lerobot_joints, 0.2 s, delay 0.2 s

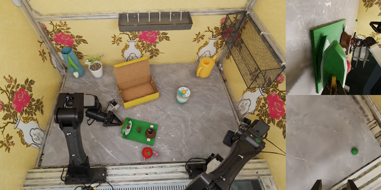R joints -52 41 38 -66 -7 -17, 111 -414 122, 31 -20 -93, -56 -83 0, 32. L joints -2 125 66 -66 65 38, 262 143 44, -27 -90 -34, -10 -33 94, 4. Camera -122 11 919, 55 0 -84, -3 -100 -2
{"right_j1.pos": -51.9, "right_j2.pos": 41.1, "right_j3.pos": 38.1, "right_j4.pos": -66.5, "right_j5.pos": -7.2, "right_j6.pos": -16.6, "right_grip.pos": 36, "left_j1.pos": -2.3, "left_j2.pos": 125.4, "left_j3.pos": 66.3, "left_j4.pos": -65.9, "left_j5.pos": 65.3, "left_j6.pos": 37.9, "left_grip.pos": 4}

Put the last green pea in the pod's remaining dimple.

{"right_j1.pos": -66.1, "right_j2.pos": 47.1, "right_j3.pos": 33.7, "right_j4.pos": -59.2, "right_j5.pos": -9.6, "right_j6.pos": -27.7, "right_grip.pos": 37, "left_j1.pos": -2.3, "left_j2.pos": 125.4, "left_j3.pos": 66.3, "left_j4.pos": -65.9, "left_j5.pos": 65.3, "left_j6.pos": 37.9, "left_grip.pos": 0}
